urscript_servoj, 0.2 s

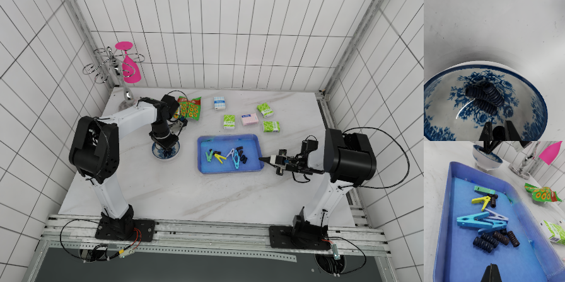R joints -11 107 32 7 -79 -95, 285 -193 52, 26 95 -18, 88 -15 46, 0. L joints -19 103 75 -60 0 18, 313 194 71, 3 -1 -100, -62 -78 -1, 12. Camera -176 -15 833, 57 3 -82, 5 -100 -1
servoj([-0.1977, 1.8595, 0.5532, 0.1260, -1.3755, -1.6595]) # right
rq_move(255) # right
servoj([-0.3384, 1.7975, 1.3066, -1.0456, -0.0043, 0.3218]) # left
rq_move(222) # left

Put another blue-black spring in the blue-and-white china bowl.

servoj([-0.1975, 1.8662, 0.5499, 0.1140, -1.3245, -1.6644]) # right
servoj([-0.3227, 1.7705, 1.2476, -0.9577, -0.0045, 0.3531]) # left
rq_move(230) # left
